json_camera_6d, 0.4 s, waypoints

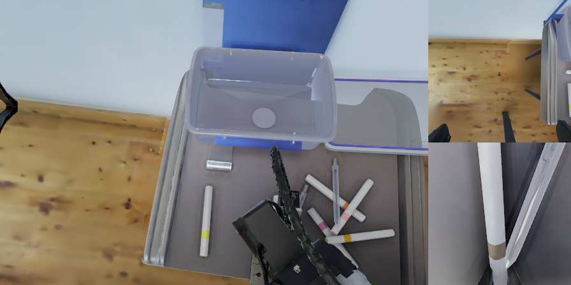R 108 202 662, 3 20 98, 99 10 -5, 14. L -274 -43 432, 6 -11 99, 100 8 -5, 93. Camera 704, 0 -36 -93
{"right": {"position": [0.108, 0.202, 0.662], "rotation": [0.109, -0.975, 0.193, 0.994, 0.101, -0.047], "gripper": 0.014}, "left": {"position": [-0.274, -0.043, 0.432], "rotation": [0.073, -0.990, -0.117, 0.996, 0.079, -0.047], "gripper": 0.093}}

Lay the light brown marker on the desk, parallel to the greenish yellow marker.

{"right": {"position": [0.106, 0.197, 0.662], "rotation": [0.103, -0.977, 0.187, 0.995, 0.098, -0.038], "gripper": 0.026}, "left": {"position": [-0.274, -0.043, 0.432], "rotation": [0.073, -0.990, -0.117, 0.996, 0.079, -0.047], "gripper": 0.093}}
